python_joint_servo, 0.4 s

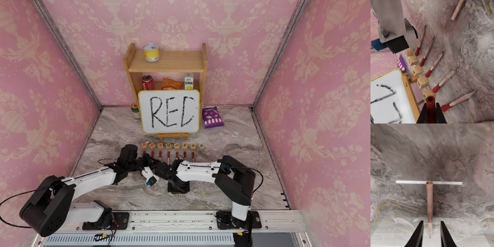R joints 65 103 63 -51 0 64, 129 -31 23, -1 -1 -100, 1 -100 1, 22. L joints -27 76 26 9 31 108, 250 79 83, 34 -75 -56, -33 47 -82, 11. Camera -122 -64 874, 63 0 -78, -1 -100 -1
right.servo_j([1.131, 1.795, 1.106, -0.892, 0.005, 1.122])
right.gripper.move(0.022)
left.servo_j([-0.478, 1.330, 0.460, 0.155, 0.535, 1.881])
left.gripper.move(0.011)

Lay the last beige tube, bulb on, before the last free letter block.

right.servo_j([1.130, 1.795, 1.113, -0.898, 0.005, 1.121])
left.servo_j([-0.466, 1.324, 0.476, 0.192, 0.565, 1.897])
left.gripper.move(0.008)
